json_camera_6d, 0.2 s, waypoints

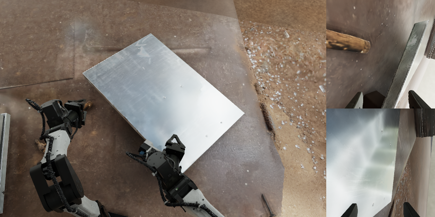R 34 126 927, 8 -58 81, 30 -76 -57, 54. L -338 -7 1073, 23 -44 87, 10 -88 -47, 54. Camera 1081, 0 -40 -91
{"right": {"position": [0.034, 0.126, 0.927], "rotation": [-0.950, -0.291, -0.110, 0.300, -0.763, -0.573], "gripper": 0.054}, "left": {"position": [-0.338, -0.007, 1.073], "rotation": [-0.969, -0.191, 0.156, 0.098, -0.879, -0.467], "gripper": 0.054}}

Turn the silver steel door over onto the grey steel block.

{"right": {"position": [-0.009, 0.122, 0.918], "rotation": [-0.944, -0.272, -0.187, 0.326, -0.678, -0.659], "gripper": 0.055}, "left": {"position": [-0.308, -0.017, 1.060], "rotation": [-0.928, -0.335, 0.163, 0.183, -0.790, -0.585], "gripper": 0.054}}
